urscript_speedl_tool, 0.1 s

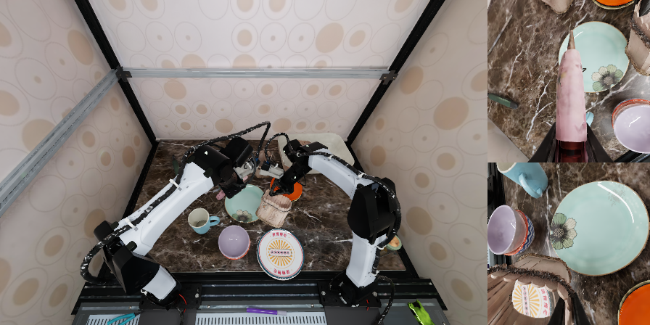R 120 656 383, -60 77 -22, 22 42 88, 8. L -36 551 356, 8 91 40, 59 28 -76, 23. Camera 794, 1 77 64, 100 -1 0

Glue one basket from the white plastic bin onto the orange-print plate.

speedl(in_tool([-0.011, -0.277, 0.016, -0.32, -0.40, -1.04]), a=5) # right
rq_move(253) # right
speedl(in_tool([-0.003, 0.006, 0.001, -0.01, -0.02, 0.02]), a=5) # left
rq_move(255) # left
